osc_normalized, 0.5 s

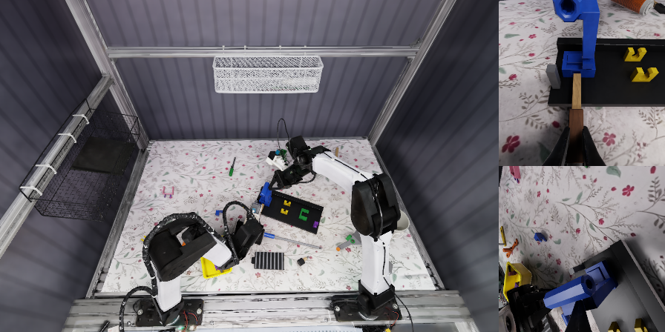R 393 -34 107, 1 64 -77, 49 -68 -55, 0. L 297 27 24, 80 -34 -49, -40 -92 -1, 13. Camera -123 62 872, 63 -1 -78, -2 -100 0

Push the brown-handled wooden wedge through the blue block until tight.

[0.000, -0.001, 0.000, 0.000, 0.000, 0.000, 1.00, 0.055, -0.036, 0.016, -0.004, -0.004, 0.002, 0.99]
